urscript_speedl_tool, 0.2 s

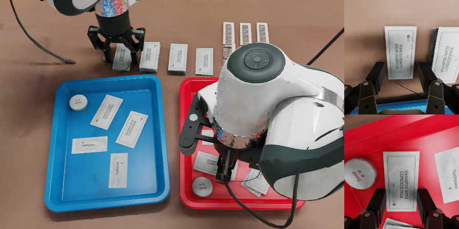R 108 685 272, 0 100 1, 30 -1 95, 46. L -143 684 584, 0 100 1, 100 0 -7, 56. Camera 702, -1 86 51, 100 1 0

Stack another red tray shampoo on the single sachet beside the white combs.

speedl(in_tool([0.014, 0.027, -0.096, 0.01, 0.01, 0.13]), a=5) # right
rq_move(143) # right
speedl(in_tool([-0.013, -0.003, -0.089, 0.00, -0.01, 0.01]), a=5) # left
rq_move(82) # left
